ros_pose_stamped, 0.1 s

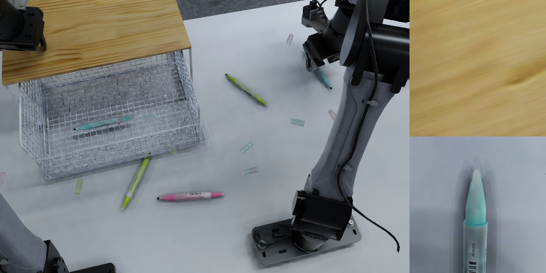R 391 -420 30, 16 1 -99, 18 -98 1, 60. L 431 202 199, 36 -11 -93, -30 -95 -1, 27. Camera -124 -4 703, 48 -11 -87, -23 -97 0
right_pose: {position: {x: 0.3906, y: -0.4201, z: 0.0303}, orientation: {x: -0.993, y: -0.091, z: -0.081, w: 0.000}}
right_gripper: {position: 0.0598}
left_pose: {position: {x: 0.4313, y: 0.2024, z: 0.1987}, orientation: {x: 0.971, y: -0.148, z: 0.187, w: 0.026}}
left_gripper: {position: 0.0268}

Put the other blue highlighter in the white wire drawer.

right_pose: {position: {x: 0.3861, y: -0.4162, z: 0.0196}, orientation: {x: -0.994, y: -0.082, z: -0.072, w: 0.009}}
right_gripper: {position: 0.0603}
left_pose: {position: {x: 0.4315, y: 0.2035, z: 0.1878}, orientation: {x: 0.973, y: -0.143, z: 0.177, w: 0.028}}
left_gripper: {position: 0.0273}
